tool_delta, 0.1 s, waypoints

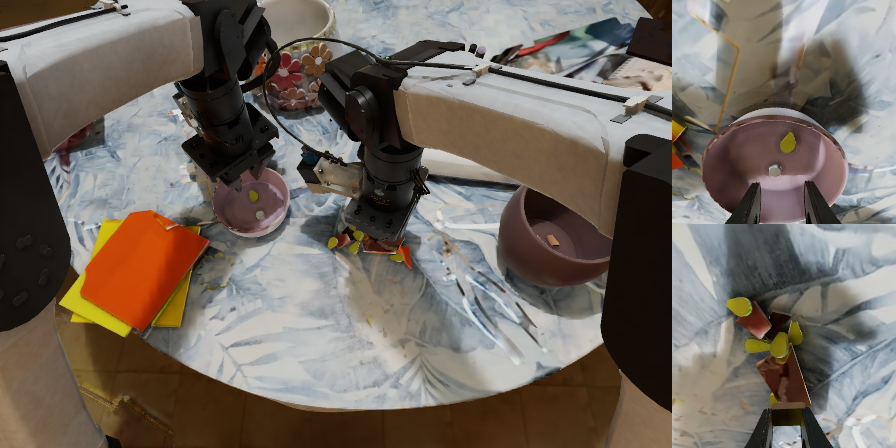R 54 504 257, 1 100 -2, 46 1 89, 19. L -133 493 329, 0 100 0, 74 0 68, 29. Camera 556, -1 89 46, 100 1 0

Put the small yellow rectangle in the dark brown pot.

R478516459500501498481 L498509481496502531499
